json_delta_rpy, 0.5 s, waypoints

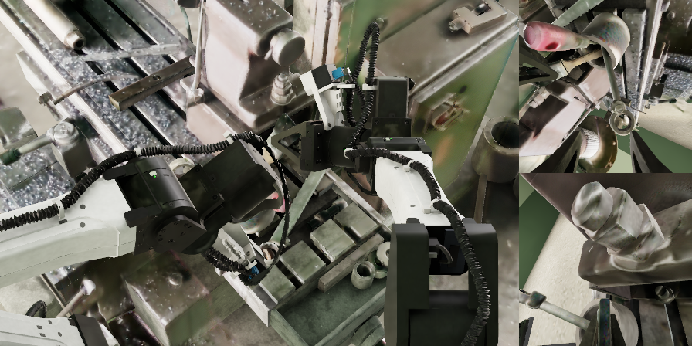R 427 179 131, -4 92 -40, 80 -21 -57, 10. L 263 199 189, 62 36 -70, -77 47 -44, 46. Camera -111 -102 891, 50 30 -81, 51 -86 0

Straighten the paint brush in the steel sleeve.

{"right": {"position": {"x": -6.3, "y": 5.8, "z": -5.3}, "rotation": {"roll": 3.3, "pitch": 2.6, "yaw": 4.4}, "grip": 0.00}, "left": {"position": {"x": -0.2, "y": 0.1, "z": -0.2}}}
